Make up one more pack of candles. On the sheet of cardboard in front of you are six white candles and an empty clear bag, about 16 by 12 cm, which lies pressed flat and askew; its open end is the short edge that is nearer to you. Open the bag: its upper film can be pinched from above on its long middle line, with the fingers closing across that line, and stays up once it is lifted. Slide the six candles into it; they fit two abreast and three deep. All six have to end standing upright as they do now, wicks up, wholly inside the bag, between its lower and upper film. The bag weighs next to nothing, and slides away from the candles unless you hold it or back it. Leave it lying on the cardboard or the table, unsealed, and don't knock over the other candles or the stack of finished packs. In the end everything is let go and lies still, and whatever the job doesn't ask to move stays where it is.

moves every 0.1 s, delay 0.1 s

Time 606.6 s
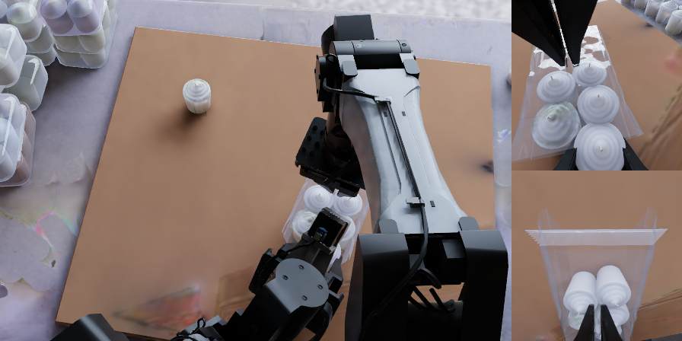C564 R526685333500600499592499461008 L523694316546554571584501445035

L502494507
L502494506
L501494505
L501495503
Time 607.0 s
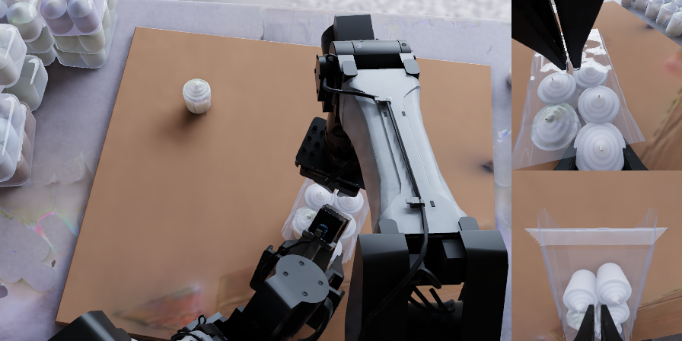C564 R526685333500600499592499461008 L523694317546553571584501445035

L501496502
L501496502
L501496501
L501497501
L501497501
L501498501
hold
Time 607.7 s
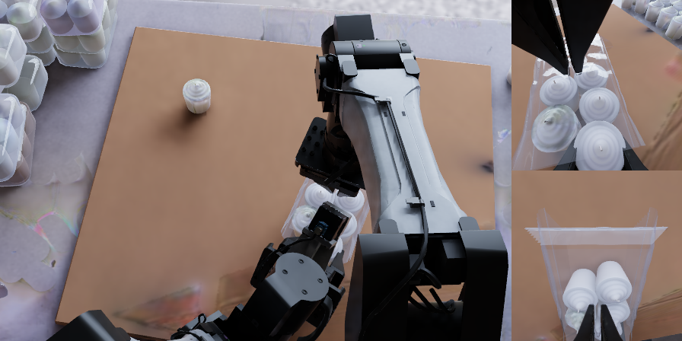C564 R526685333500600499592499461008 L523693317546552571584500445035

hold
hold
L500499500500500499514
L500499500500500499507
hold
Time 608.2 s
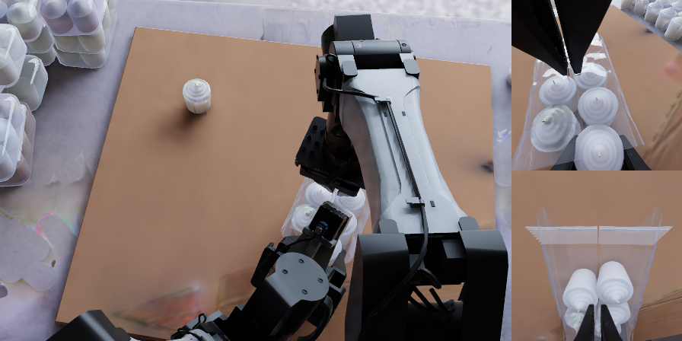C564 R526685333500600500592500460008 L524693317547552571583500445045

R500500498
R500499498
R500499498
R500500498
